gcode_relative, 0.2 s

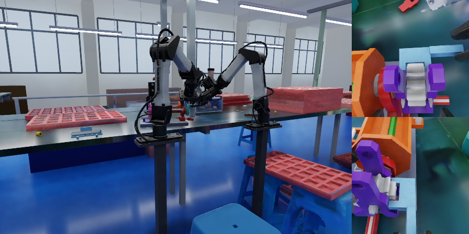R 332 -43 104, 22 83 -52, 96 -27 -2, 21. L 282 30 120, 63 -15 -76, -30 -95 -6, 47. Camera -882 649 288, 89 -42 -18, -43 -90 0

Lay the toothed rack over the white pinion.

T1 G91 G1 X1.9 Y-24.8 Z9.8 A-0.4 B3.4 C-4.1 S26.1
T2 G91 G1 X-20.5 Y6.5 Z14.6 A1.1 B0.2 C-5.4 S48.2
